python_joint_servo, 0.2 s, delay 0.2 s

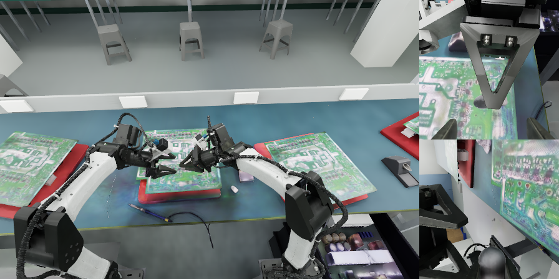R joints 33 105 83 -21 -48 53, 332 55 206, 1 89 -46, 4 -46 -89, 19. L joints -12 94 79 -48 56 58, 331 95 223, 7 -86 -50, -100 -9 0, 60. Camera -62 -18 830, 64 -4 -77, -6 -100 0
right.servo_j([0.579, 1.841, 1.452, -0.359, -0.831, 0.921])
right.gripper.move(0.019)
left.servo_j([-0.214, 1.644, 1.381, -0.831, 0.973, 1.012])
left.gripper.move(0.060)

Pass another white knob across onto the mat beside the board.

right.servo_j([0.578, 1.840, 1.447, -0.358, -0.826, 0.920])
right.gripper.move(0.000)
left.servo_j([-0.263, 1.642, 1.323, -0.686, 0.929, 0.883])
